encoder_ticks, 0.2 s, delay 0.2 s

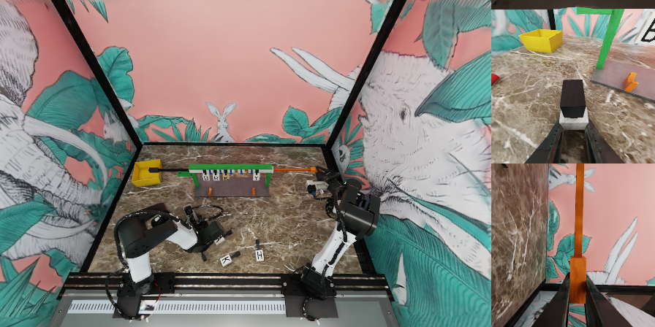R joints -30 115 45 70 -58 -90, 449 -400 158, 88 47 -1, 1 0 100, 18. L joints -59 108 30 7 -68 -71, 274 182 26, 83 43 -36, 47 -88 2, 30. Camera -118 -55 897, 63 -1 -78, 0 -100 1
1711,3351,2563,2840,1384,1029,18,1378,3281,2390,2130,1273,1240,30

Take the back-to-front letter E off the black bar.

1711,3351,2563,2840,1384,1029,14,1379,3291,2370,2135,1272,1242,25
